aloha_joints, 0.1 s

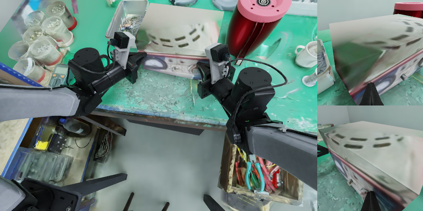R joints 20 117 53 50 -19 -6, 478 -81 111, 76 61 -24, 63 -78 0, 0. L joints -18 118 54 51 14 4, 494 105 110, 81 -53 -24, -55 -84 -2, 0. Camera 193 -56 517, 32 17 -93, 21 -97 -10
[-0.318, 2.055, 0.937, 0.887, 0.245, 0.062, 0.00, 0.341, 2.040, 0.927, 0.868, -0.334, -0.099, 0.00]

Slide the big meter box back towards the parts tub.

[-0.299, 2.133, 1.059, 0.846, 0.201, 0.062, 0.00, 0.260, 2.119, 1.083, 0.773, -0.313, -0.121, 0.00]
